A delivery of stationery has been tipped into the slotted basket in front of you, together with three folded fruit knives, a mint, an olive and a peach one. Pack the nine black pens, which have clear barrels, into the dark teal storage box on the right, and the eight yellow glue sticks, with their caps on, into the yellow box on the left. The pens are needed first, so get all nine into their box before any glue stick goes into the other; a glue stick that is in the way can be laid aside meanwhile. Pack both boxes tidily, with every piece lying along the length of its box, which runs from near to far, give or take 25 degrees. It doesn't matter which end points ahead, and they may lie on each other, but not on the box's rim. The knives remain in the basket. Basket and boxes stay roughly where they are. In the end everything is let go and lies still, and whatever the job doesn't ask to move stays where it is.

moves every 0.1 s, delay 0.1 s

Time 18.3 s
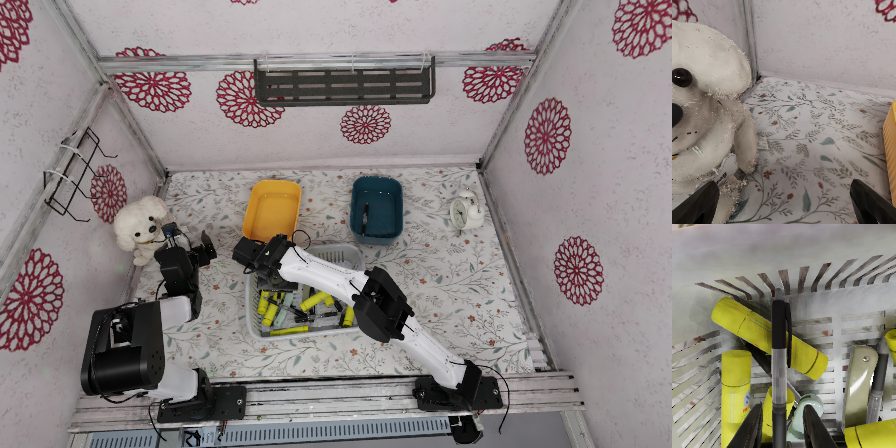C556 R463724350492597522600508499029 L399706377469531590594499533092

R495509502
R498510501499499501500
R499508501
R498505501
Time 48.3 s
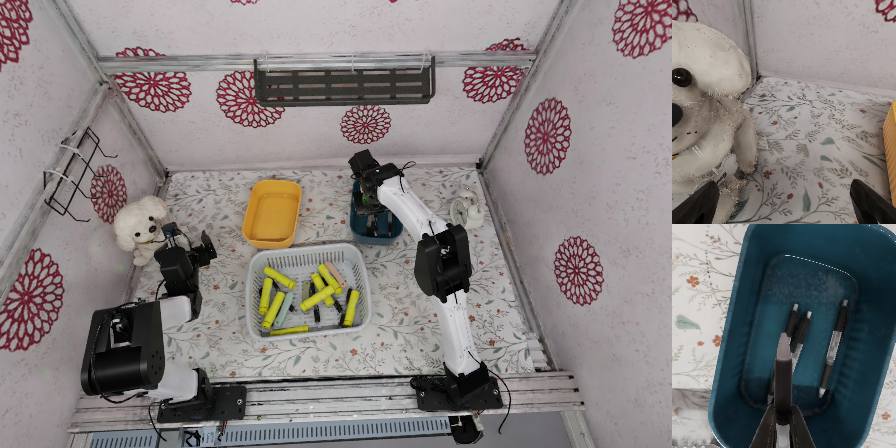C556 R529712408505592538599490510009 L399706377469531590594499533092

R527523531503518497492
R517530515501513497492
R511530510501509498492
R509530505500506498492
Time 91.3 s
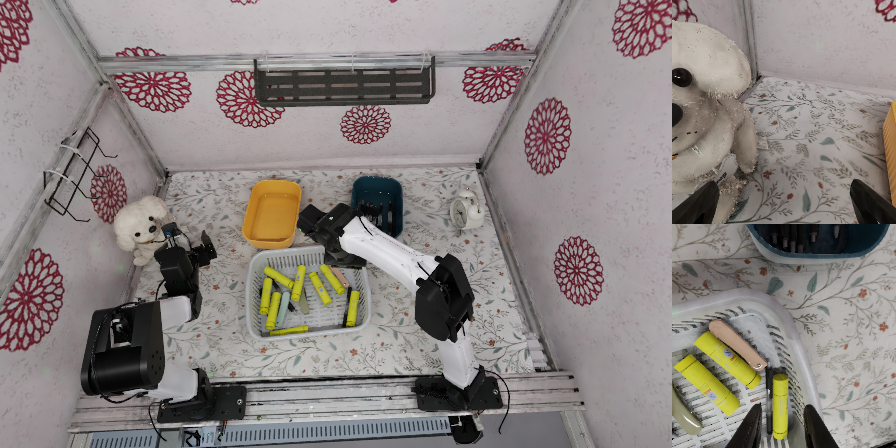C556 R511705354523594525597481484030 L399706377469531590594499533092

R489520442499505490500
R495517457499504491500
R500515468499503492500
R505512481499503492500
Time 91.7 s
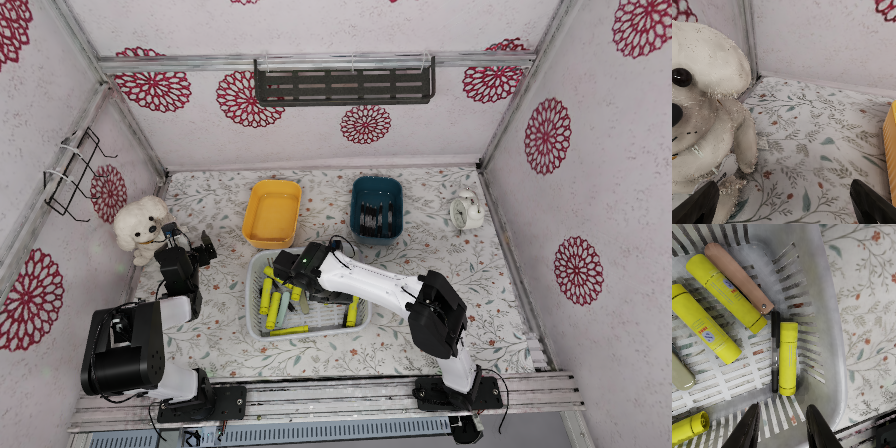C556 R505709336528593524596475485033 L399706377469531590594499533092

R507510489499503493500
R508508494499502493500
R508508495499501493500
R508508496498501493500
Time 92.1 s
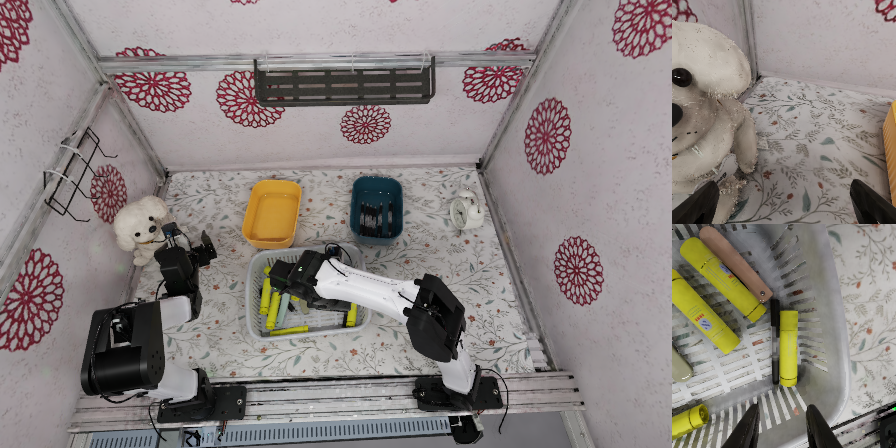C556 R504710333529593524595475483033 L399706377469531590594499533092

R508508496498501493500
R508508497498501494500
R508509497498501494500
R507509498499500494500
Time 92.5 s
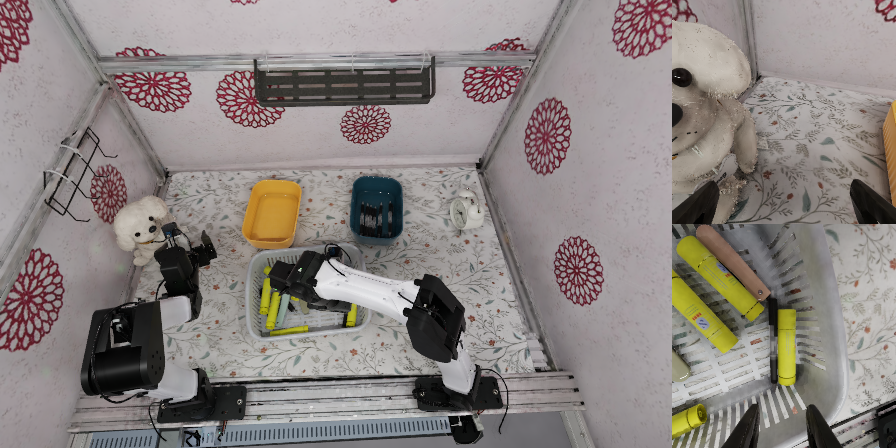C556 R505709333530592524595474483033 L399706377469531590594499533092

R506508498499500495500
R504507498499500496500
R502504499
hold
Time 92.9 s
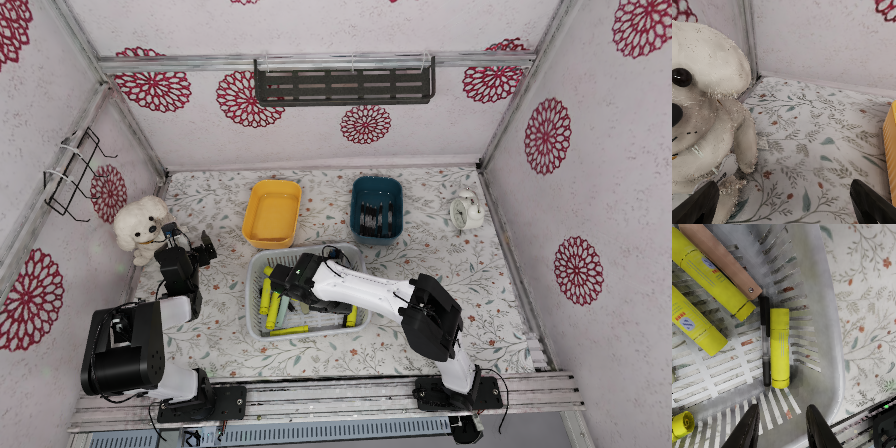C556 R506711332534591523594469483033 L399706377469531590594499533092

hold
hold
R499509501499500500500
R499519502498500499500
R500530503497500498500
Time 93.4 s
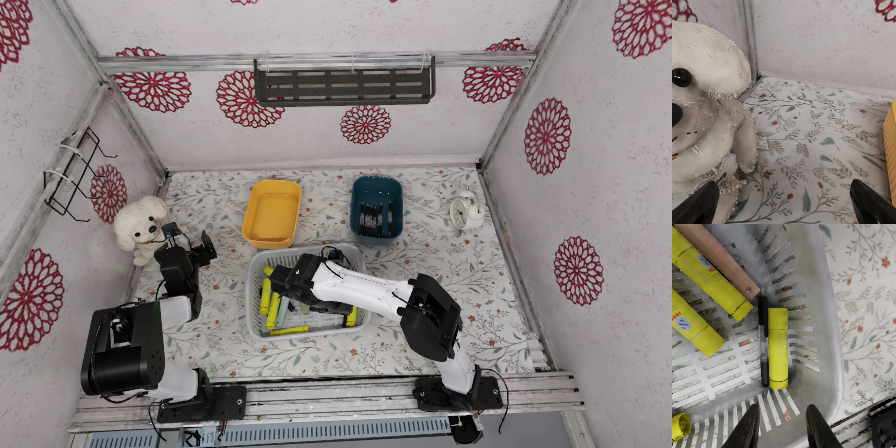C556 R507713332535591523593468483033 L399706377469531590594499533092

R500537504497500497500
R500535505
R499530506498499501500
R501524507
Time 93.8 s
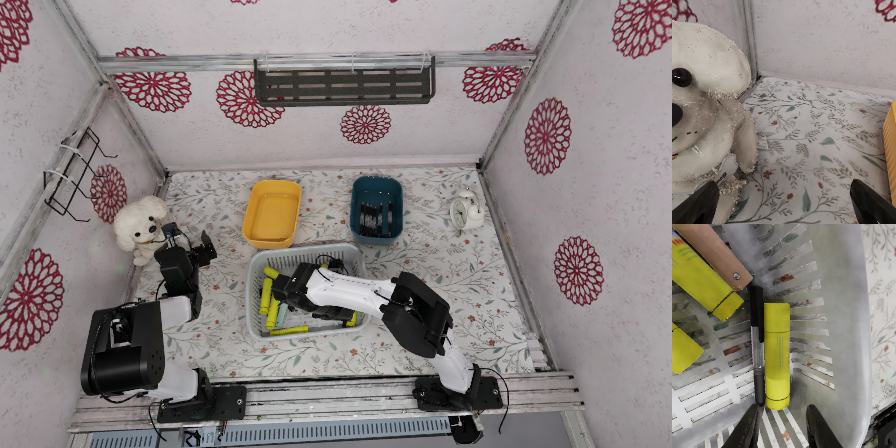C556 R509723331542589520591461484033 L399706377469531590594499533092

R503520508499500502500
R504516507
R502511507
R499507506
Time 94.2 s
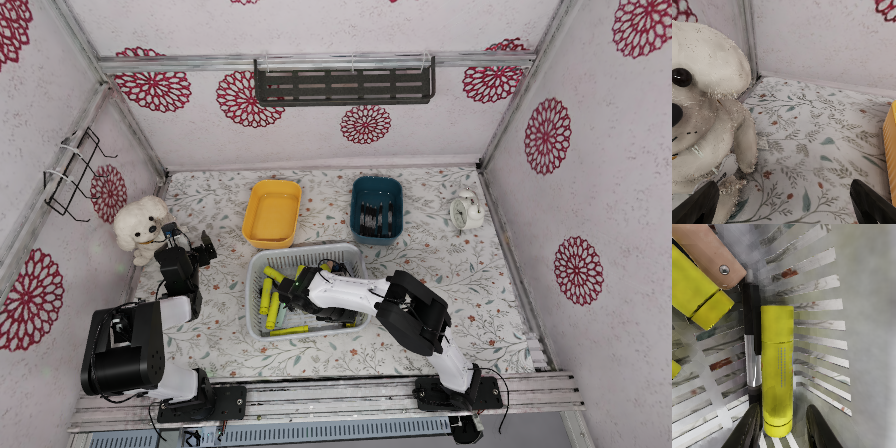C556 R512729332543588519590460484033 L399706377469531590594499533092

R498503506
R497502506
R498501505
R499501505
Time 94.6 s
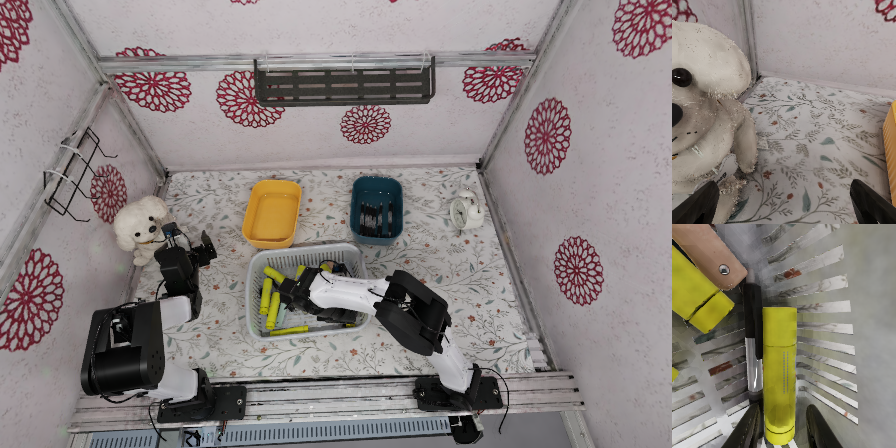C556 R511730332542589519590460484033 L399706377469531590594499533092

R499501505
R499501504
R499500502
hold
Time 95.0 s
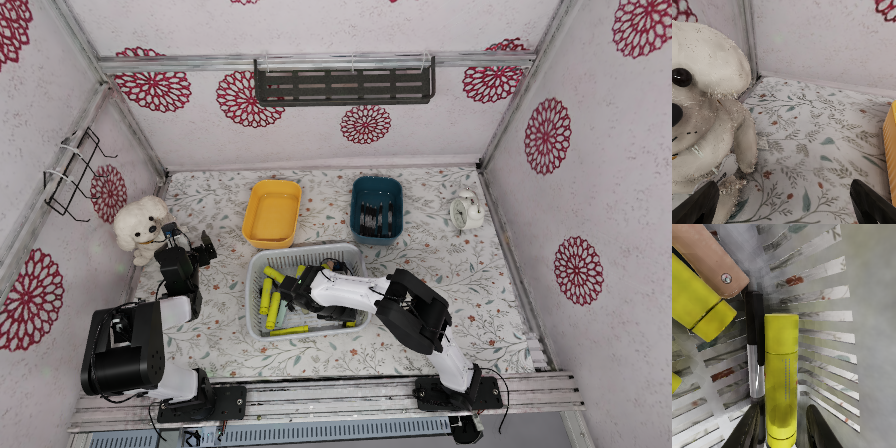C556 R511730333541589519591461484033 L399706377469531590594499533092

hold
hold
R500502500
R500504501
R501507502
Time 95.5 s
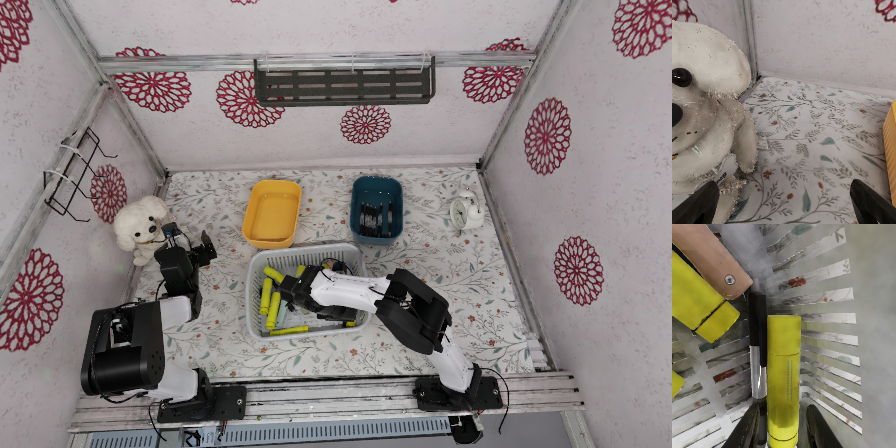C556 R511730333541589519591462484033 L399706377469531590594499533092

R502509503
R503510502
R504510502
R503509501
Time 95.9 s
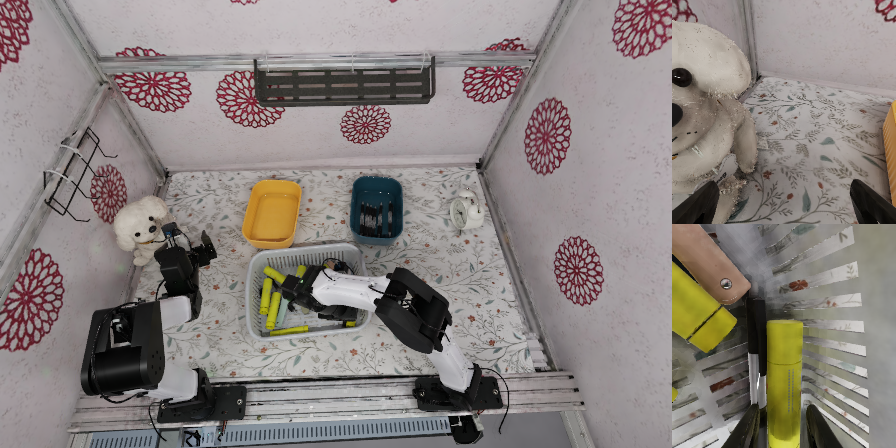C556 R512732334540589519591462484033 L399706377469531590594499533092

R504509501
R504509501
R505510501
R505510501
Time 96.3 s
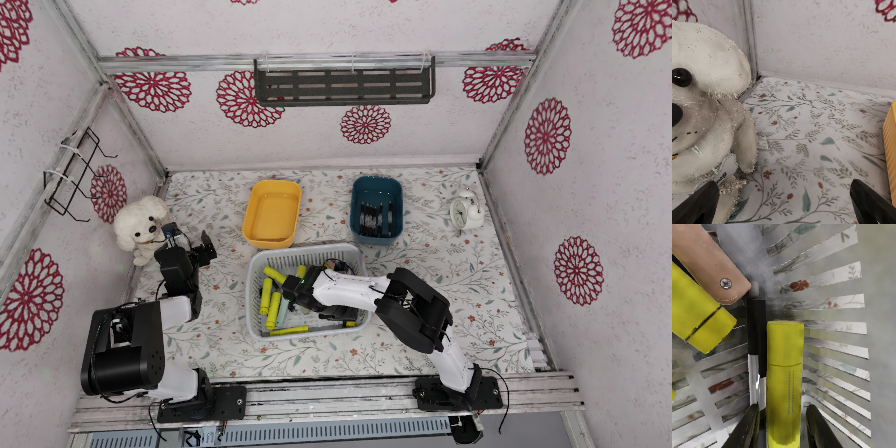C556 R512732334540590519591463485033 L399706377469531590594499533092

R505509501
R504509501
R504509501
R504509501
R505509501
R504509501
R504509501
R500503498498501500500
R495497494496501501500
R482494494493500509500
R470492493490499518500
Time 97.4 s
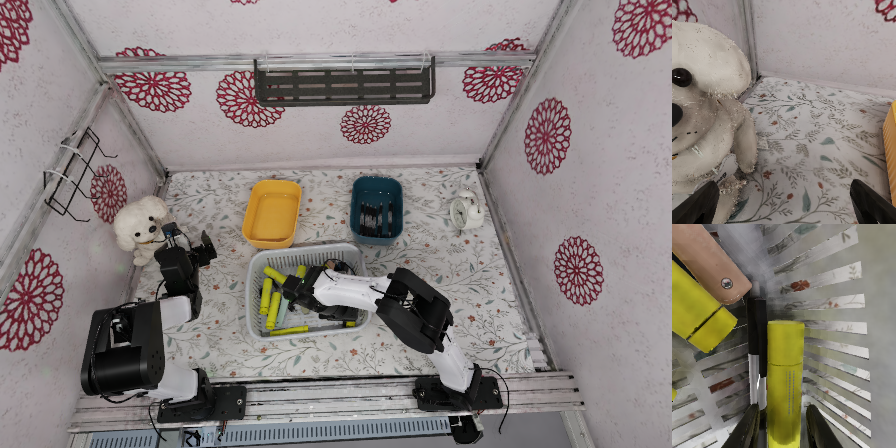C556 R512732334539590519592463485033 L399706377469531590594499533092

R474490498489501526493
R479488504489504532493
R484489507492505530492
R487491508495504525500
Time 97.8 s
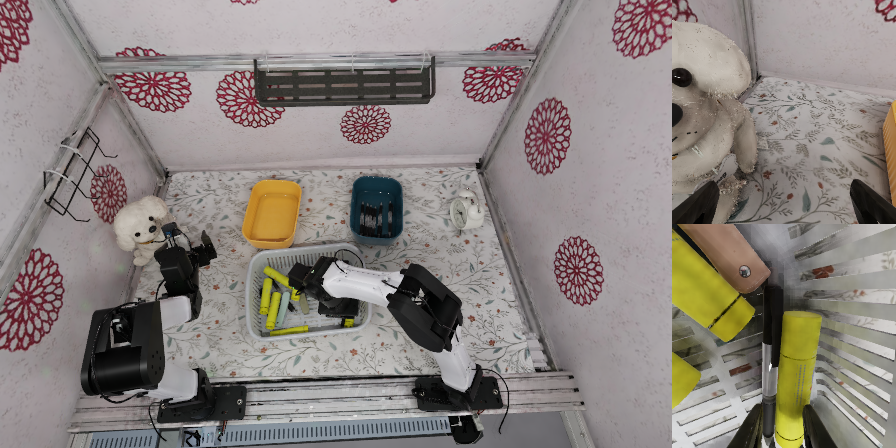C556 R509731334523597507596478485028 L399706377469531590594499533092

R486493503497501517500
R487494499498499511500
R487493499500498508500
R488493499500499507500
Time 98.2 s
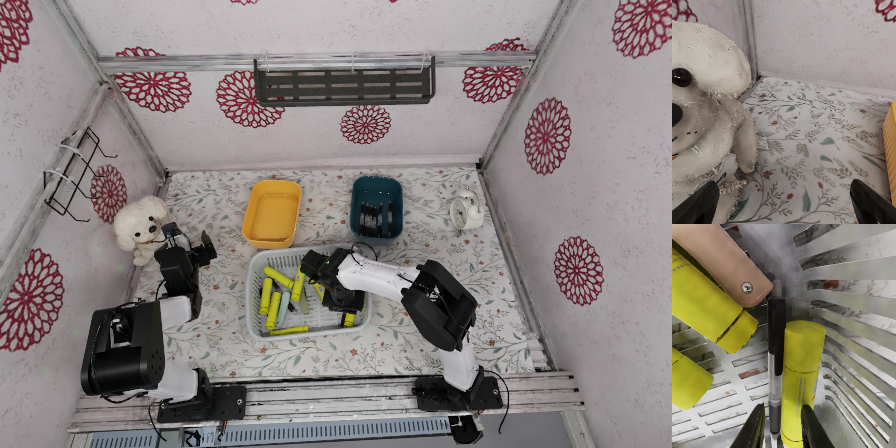C556 R509731335511599502598489482026 L399706377469531590594499533092

R489493500501499507500
R490493500501499506500
R492493500501499505500
R495494500
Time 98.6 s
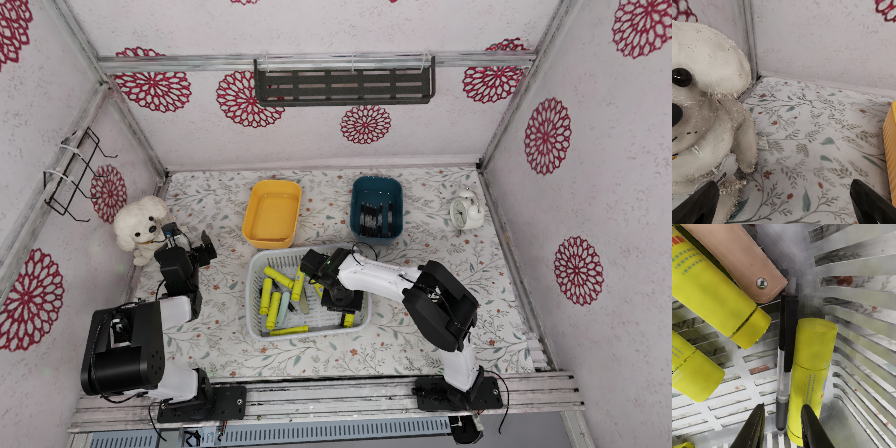C556 R507730335507600502598493483026 L399706377469531590594499533092

R498496500
hold
hold
hold
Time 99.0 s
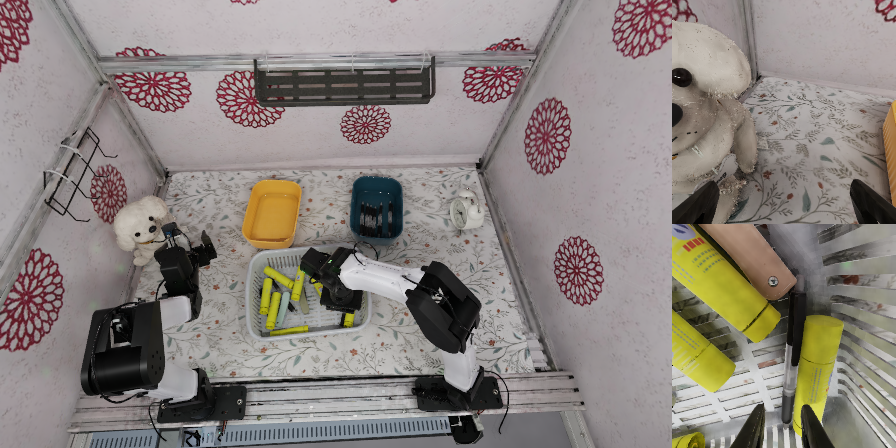C556 R506729335505600502599496483026 L399706377469531590594499533092

R496503501500506495500
R492506502500511490500
R493510503500510490500
R499517500500507491500
R510519497499505491500
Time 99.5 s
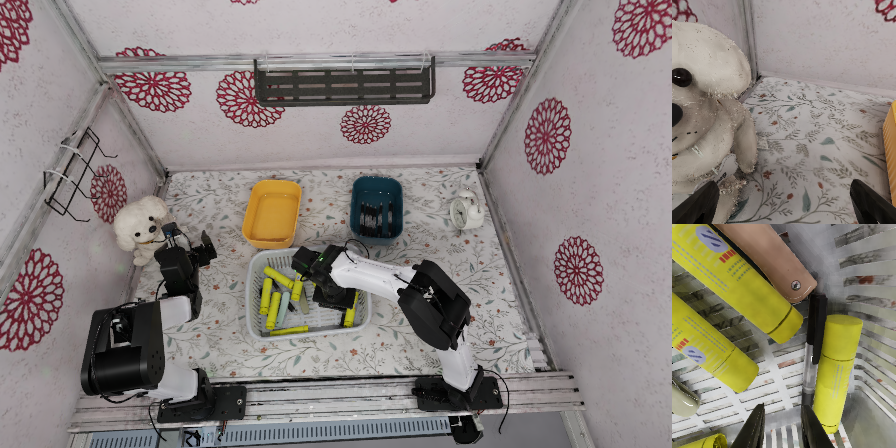C556 R502729336507600503597494478026 L399706377469531590594499533092

R510517498499504493500
R511517497499503493500
R512516497499502493500
R512515498499502494500
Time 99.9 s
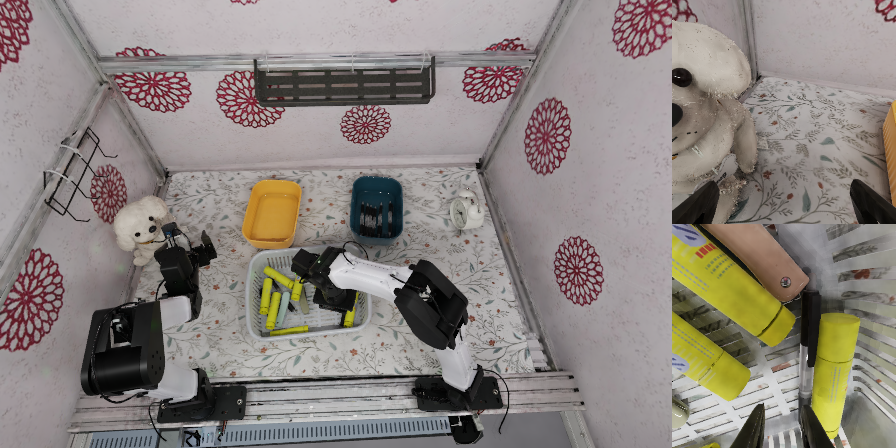C556 R503731336509600502597492476026 L399706377469531590594499533092

R512513498499502495500
R509512500500502495500
R506510501500502496500
R504509502501501497500
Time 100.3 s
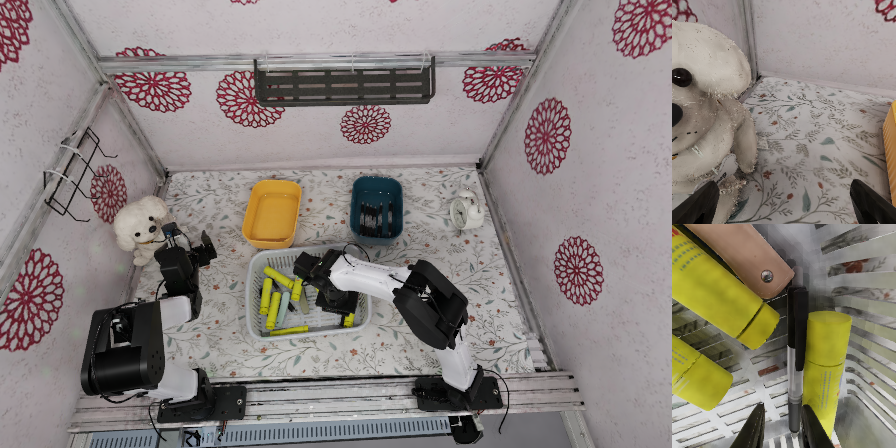C556 R505732334511599501597490476026 L399706377469531590594499533092

R504511502501502497500
R505513501501501496500
R506514501500501496500
R506513501500502495500
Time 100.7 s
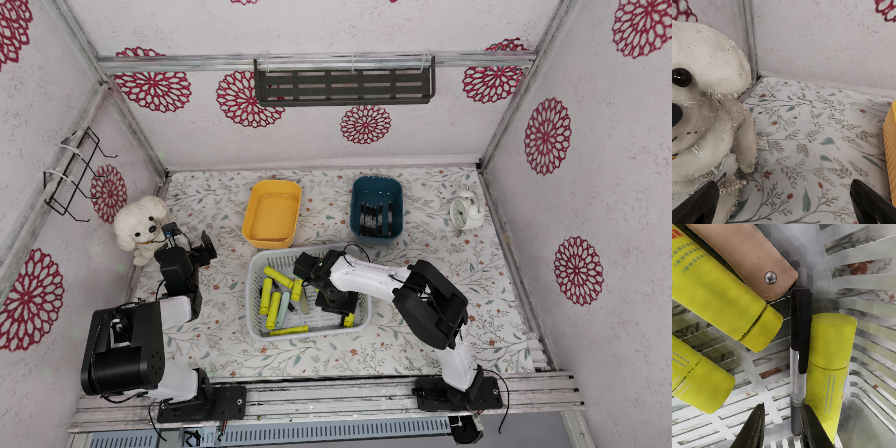C556 R504733335510599501597491476026 L399706377469531590594499533092

R506513501500502495500
R506513500500502495500
R507513501500502495500
R507513500500502495500
R507513500500502495500
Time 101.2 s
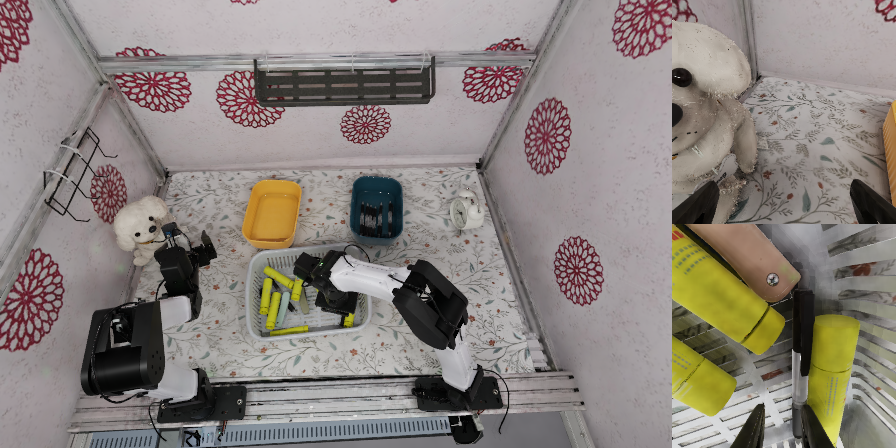C556 R504733335510600502597491476026 L399706377469531590594499533092

R507512500499502495500
R507512501499502495500
R506510500499501496500
R505507500500501497500
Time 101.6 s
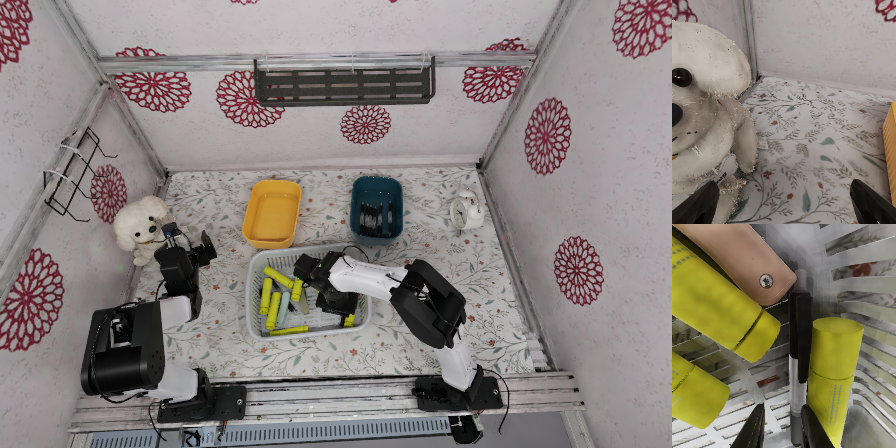C556 R505735335511599501596490475026 L399706377469531590594499533092

R504507499500501497500
R503506500500501497500
R501505500499501497500
R499505501
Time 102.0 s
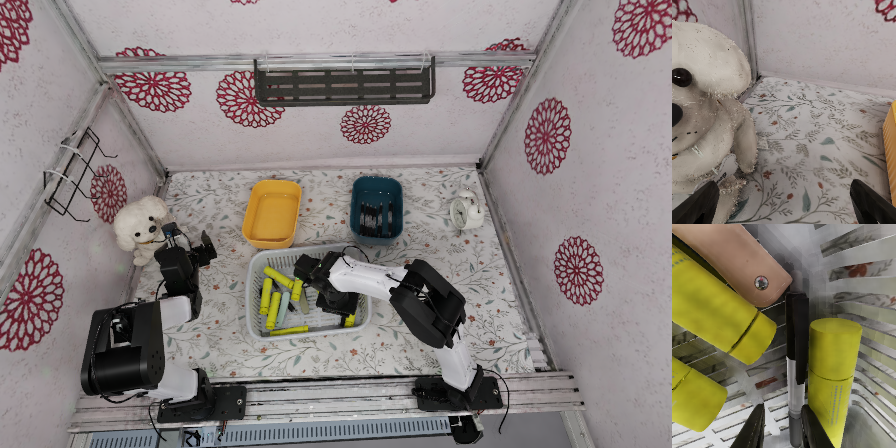C556 R505735335513599502596488474026 L399706377469531590594499533092

R494502502
R491499503
R489498503
R487498504
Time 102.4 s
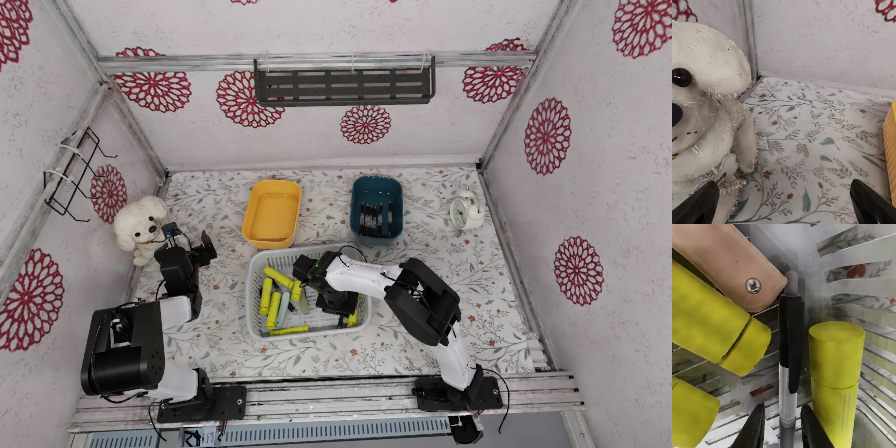C556 R506736335516599500595485474026 L399706377469531590594499533092

R486498504
R487498503
R489498502501499502500
R491498501
